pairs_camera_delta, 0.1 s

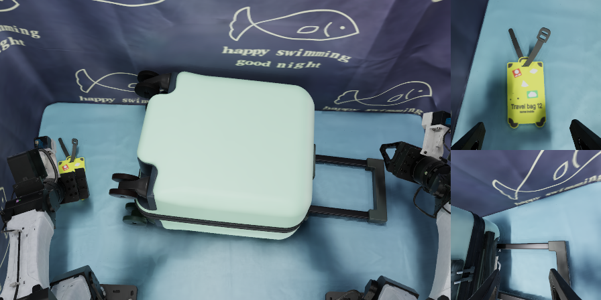R 361 5 955, -27 -35 90, 89 26 37, 53. L -374 73 1035, -10 -14 98, 98 -17 8, 87. Camera 1061, 0 -40 -92

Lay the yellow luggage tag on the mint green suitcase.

R: position x=+0 y=+0 z=+0 grip=-1 | L: position x=+0 y=+0 z=+7 rotation rx=+0.0 ry=-0.2 rz=-0.3 grip=+1
